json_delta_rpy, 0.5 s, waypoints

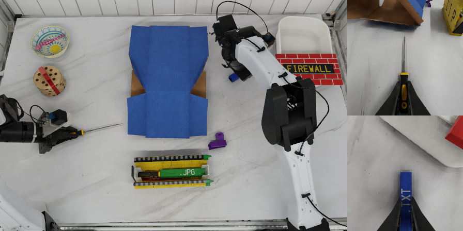R 523 -233 14, 26 -43 -87, -85 -53 1, 19. L 302 301 15, 19 -76 -62, -97 -24 0, 15. Camera -7 6 846, 40 0 -91, -1 -100 0

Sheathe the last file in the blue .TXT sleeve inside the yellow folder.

{"right": {"position": {"x": -4.5, "y": 0.6, "z": 67.9}, "rotation": {"roll": 1.1, "pitch": -2.4, "yaw": -0.6}, "grip": 0.00}, "left": {"position": {"x": -0.6, "y": -5.1, "z": 61.4}, "rotation": {"roll": -0.3, "pitch": -0.6, "yaw": 0.1}, "grip": 0.00}}
